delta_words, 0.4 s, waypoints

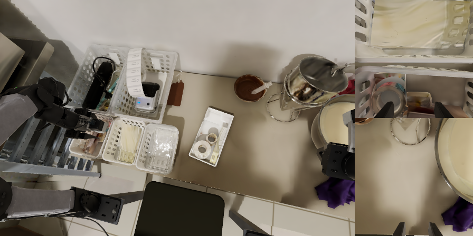R 323 467 70, 9 91 40, 98 0 -20, 26. L -352 594 184, 38 92 -7, -19 0 -98, 45. Camera 671, -9 93 35, 100 10 0

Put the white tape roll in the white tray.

R open 1 L left 3 down 16 away 9 tipaway 2 ccw 2 close 1
